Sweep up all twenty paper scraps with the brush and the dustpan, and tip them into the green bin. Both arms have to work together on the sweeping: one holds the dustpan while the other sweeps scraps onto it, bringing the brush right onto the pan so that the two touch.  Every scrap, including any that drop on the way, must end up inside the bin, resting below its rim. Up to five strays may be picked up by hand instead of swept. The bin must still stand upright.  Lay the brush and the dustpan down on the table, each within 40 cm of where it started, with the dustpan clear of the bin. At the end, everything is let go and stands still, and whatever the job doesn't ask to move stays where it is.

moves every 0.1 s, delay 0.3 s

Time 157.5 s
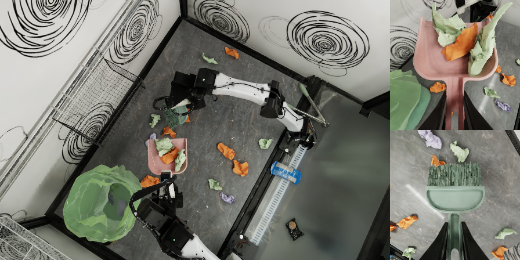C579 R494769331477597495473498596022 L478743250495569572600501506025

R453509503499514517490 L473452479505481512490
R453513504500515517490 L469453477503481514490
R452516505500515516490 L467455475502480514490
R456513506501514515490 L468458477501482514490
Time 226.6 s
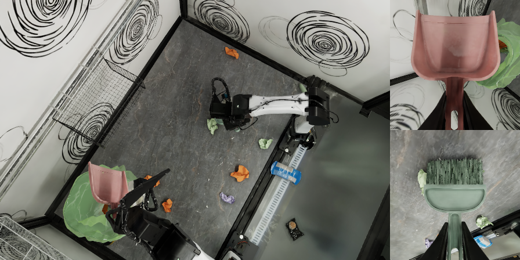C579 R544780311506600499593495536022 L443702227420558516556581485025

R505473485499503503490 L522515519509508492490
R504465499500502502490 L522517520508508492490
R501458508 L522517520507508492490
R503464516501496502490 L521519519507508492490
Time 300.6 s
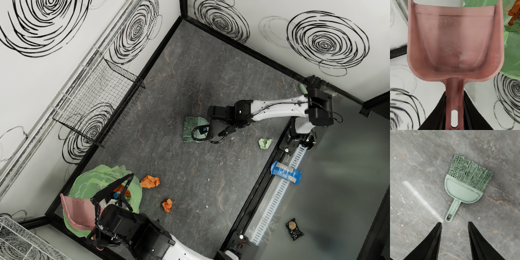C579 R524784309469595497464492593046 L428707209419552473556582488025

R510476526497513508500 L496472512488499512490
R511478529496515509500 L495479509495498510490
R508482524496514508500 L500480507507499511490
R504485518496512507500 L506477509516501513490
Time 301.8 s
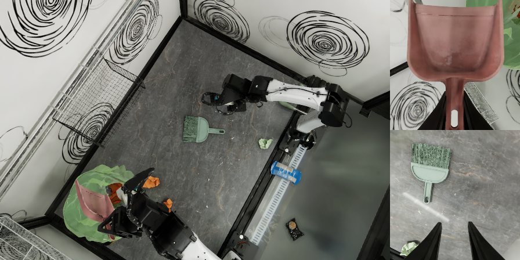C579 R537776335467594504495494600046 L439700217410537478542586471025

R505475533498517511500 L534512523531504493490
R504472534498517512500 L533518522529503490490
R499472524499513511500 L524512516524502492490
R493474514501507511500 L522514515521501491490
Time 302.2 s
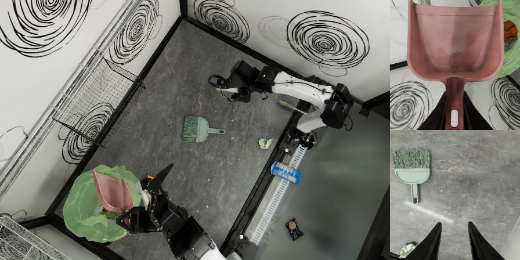C579 R542774346465593508514496599046 L450702223410543494544589489025

R490477504501503509500 L523516515520500490490
R489479501501501509500 L525519516519501490490
R489479501502501509500 L526522516517501489490
R489479501502501509500 L525524515515501488490
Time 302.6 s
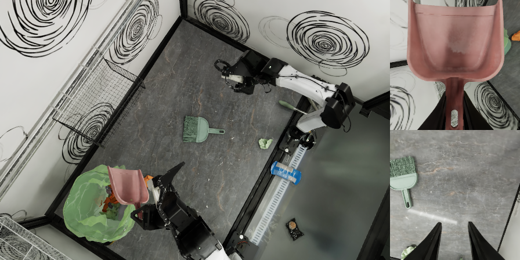C579 R546772354464592512527499596046 L458711226416555502555584499025

R489480502502501508500 L524521515514501489490
R489481502502501508500 L524524515512501489490
R490481501502501508500 L525525514511502489490
R490481501502501508500 L523523513510502489490
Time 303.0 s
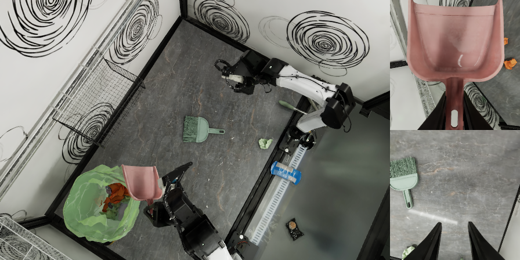C579 R546772354463592511527499596046 L466722228426566507567575503025

R490481501501501507500 L523523513510503490490
R491482501501501507500 L524524515511503490490
R491482501501501507500 L524524515510504490490
R491482501502501507500 L521520517511503491490
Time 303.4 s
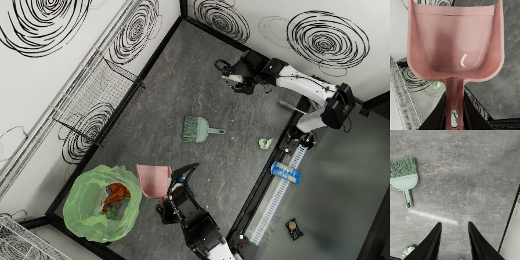C579 R546772354463592511527499596046 L473732229435575509576565501025

R491482501502501507500 L518515517512502493490
R491482501502501507500 L515512517512501495490
R491482501502501507500 L512507517512501496490
R491482501502501507500 L508502518512500498490
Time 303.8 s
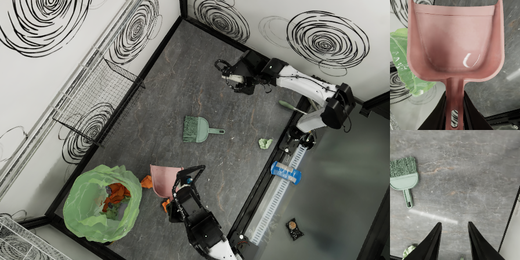C579 R546772353464592511527499596046 L482745229448585511585553497025

R491482501502501507500 L505498518512500499490
R492487501501500505500 L501494518511499501490
R494494500 L499490517510499502490
R498502499499500500500 L497489517510499502490
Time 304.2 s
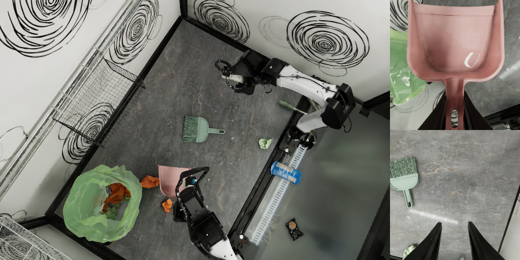C579 R546771353463592511528499596046 L487751229454588513588547495025

R500507499499500498500 L497489516509499502490
R501510499499500497500 L496489516509499502490
R502511498499499496500 L495488516509499503490
R502511499499500496500 L495488516509499503490
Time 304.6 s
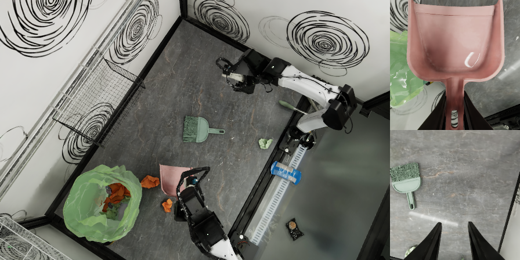C579 R545769354460591512528499596046 L487752229455588514589546495025

R502511499499500496500 L495488516508499503490
R502511500499500496500 L495488516508499503490
R503511500499500496500 L495489516508499503490
R503511501499500496500 L495489516509499502490
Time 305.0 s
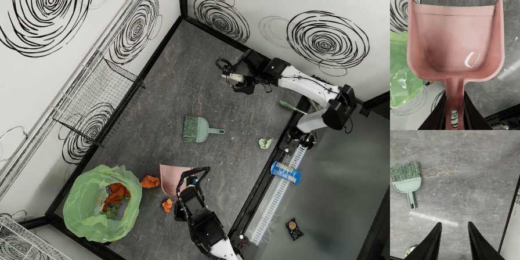C579 R545769353460591512528500596046 L487752229455588514589546495025

R503511501499500497500 L495488516509499502490
R502511501499500497500 L495488516509499503490
R502511501499500497500 L495488516508499503490
R502511501499500497500 L495488516508499503490
R503511501499500497500 L495488515508498503490
R503511501499500497500 L495488515508498503490
R502510501499500497500 L495488516508499503490
R502509501 L495488516509499503490
R502509501 L495488516509499502490
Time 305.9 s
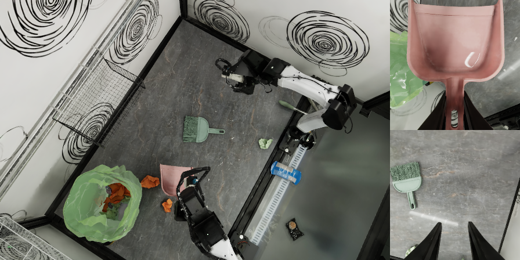C579 R545769353461591512528500596046 L488752229455588515589546495025

R503508501 L495488516509499503490
R503508501 L495488516508499503490
R503507501 L495488516508499503490
R502506500 L495488515508499503490
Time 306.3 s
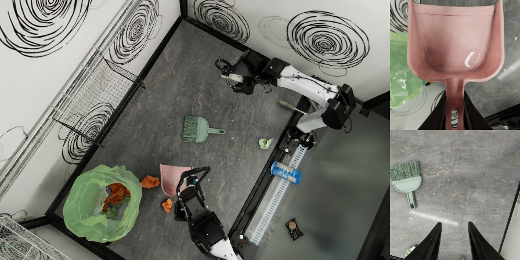C579 R545770353461592511528500596046 L488752229455588515589546495025

R502506500 L495488516508499503490
R503506501 L495488516508499503490
R503506501 L495488516508499503490
R502506501 L495488516509499503490
R502506500 L495488516509499503490
R502506500 L495489515508499502490
R503506501 L496490513507498502490
R503506501 L496490512507498502490
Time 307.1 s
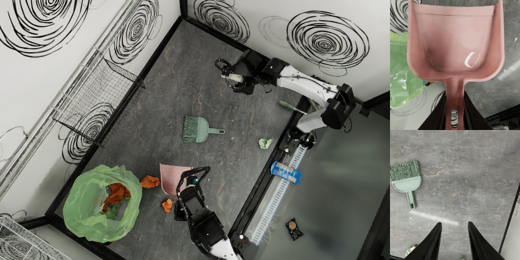C579 R545770353461592511528500596046 L487752230455588515589546496025

R503506501 L496490512507498502490
R502506500 L496490512507499502490
R502506500 L496490512507499502490
R502506500 L496490512507499502490
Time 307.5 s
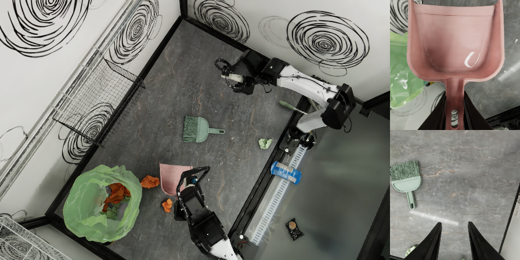C579 R545770353462592511528500596046 L487751230455588516589546496025

R502505501 L496490512506499502490
R503505501 L496490512506499502490
R503505500 L496490512506499502490
R502505500 L496490512506499502490
R502505500 L496490512506499502490
R502505501 L497491511506499502490
R502505500 L498495508504499501490
R502505501 L499498504
R502505501 L499499502
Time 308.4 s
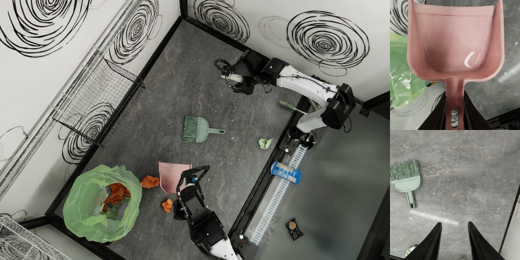C579 R545770353462592511528500596046 L487750232454587518588547498025

R502505501 L499499502
R502505500 L499499502
R498500491501497503500 L507506503503501497490
R493495482501493509500 L514514503504503494490
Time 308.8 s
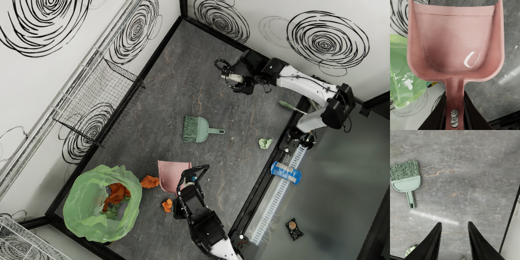C579 R545770353462592511528500596046 L486749233453586519588548499025

R487493473503489514500 L520524504504503491490
R481489469504487518500 L525531502504504489490
R477489468505486520500 L526531503504503488490
R475491469505486521500 L526531503505503488490
R479491480504490517500 L526531504505503488490
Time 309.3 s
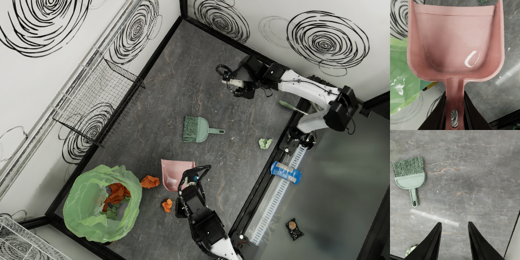C579 R546773349460591509525501597046 L489752234457588521590544499025

R483488491503493513500 L526533504506503487490
R486486500503497510500 L527533504506502487490
R489488500502497507500 L527533505506502487490
R492490499502498506500 L528533505506502487490
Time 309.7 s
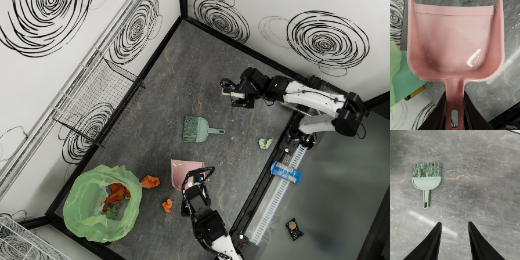C579 R542773338446584505511501599046 L497764234470592525595531496025

R493491499501498505500 L527532505506502487490
R493491499501498505500 L526533504505502487490
R493491498501498505500 L526533504505502487490
R494491498501498505500 L526535504504502487490
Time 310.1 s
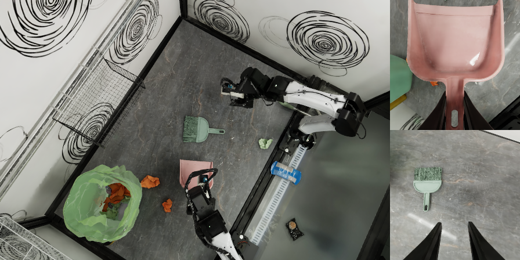C579 R540772338444583506511500599046 L504775235483594528598519496025

R494491498501498505500 L527537503503502486490
R494491498501498505500 L528538502503503486490
R494491498501498505500 L528537502503502486490
R494491498501498505500 L521532502503502489490
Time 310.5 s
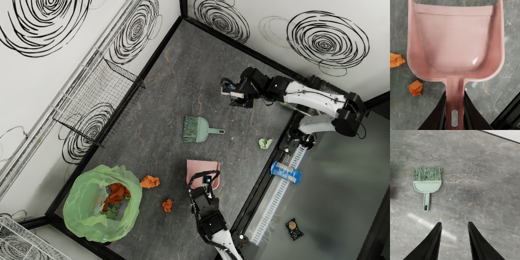C579 R540772339444582506511500599046 L511785236493595531600509495025

R494492499501498504500 L515527502503502492490
R496495499501498503500 L509523501503501495490
R497497499 L507522500502501496490
R498498500 L506517498501501497534
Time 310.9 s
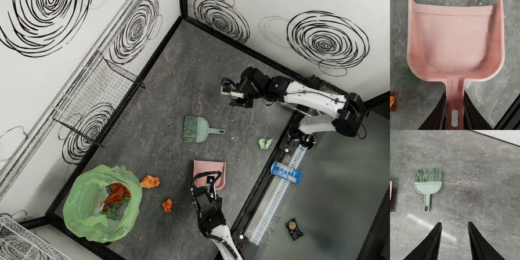C579 R540771338442582506510500599046 L516794236503595532600499494025

R499498500 L506511497501501497534
L506507496500501497528
L507507494499501497500
L508507492498501497500
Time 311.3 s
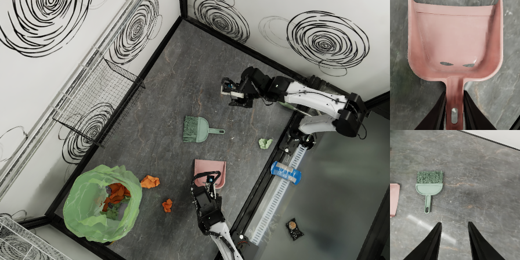C579 R539770338441580505509500600046 L517800237505594534600497493043

L508507491498501496500
L508508490498501496500
L508508491498501496500
L508508490497501497500
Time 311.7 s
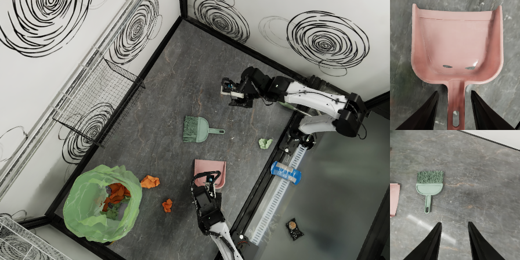C579 R539770338441580505509500600046 L517800238504593536600498493057

L508508490497501497500
L508508490497501497500
L506494492498501497500
L505481493500501498500
L505469492
L504461493
L506461488498501497500
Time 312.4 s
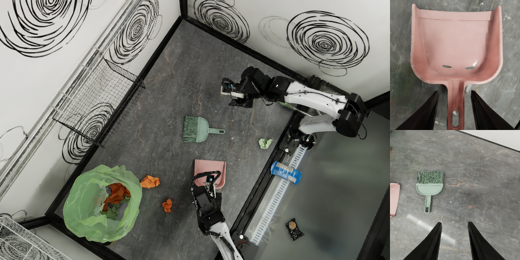C579 R539770338440580505509500600046 L517799238505593536600497493057

L508464483495502496500
L511469482493501496500
L513472483492501496500
L522486494490501496507
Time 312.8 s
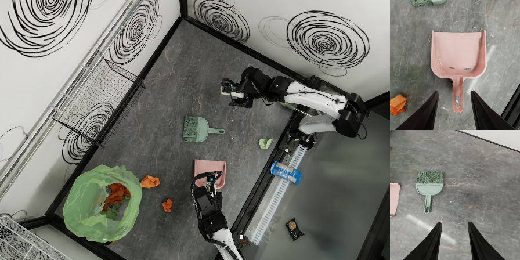C579 R539770338440580505509500600046 L516786240502591541600500493057

L529498504489500497507
L534506512489500498509
L531509515489497499506
L527506516491496500509
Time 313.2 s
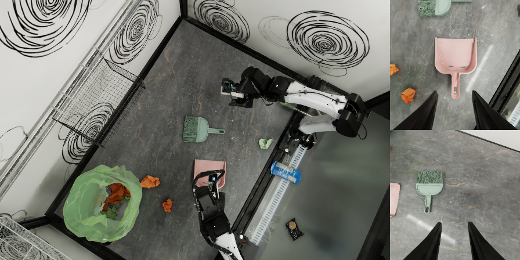C579 R539770338440580505509500600046 L519776241504592539600499492062

L526504518492495500507
L526504517492495501509
L527505516491495501506
L527505516492495502509
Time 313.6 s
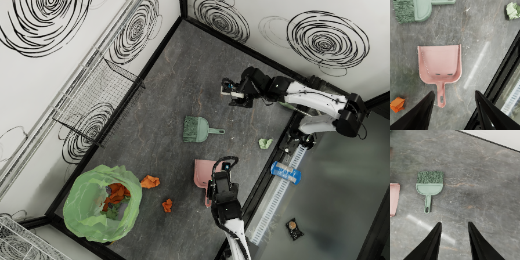C579 R539770338440580505509500600046 L531777249507595532599497488073

L526505516492495502506
L526505516492496502508
L525505516492496502506
L525506515492496502500
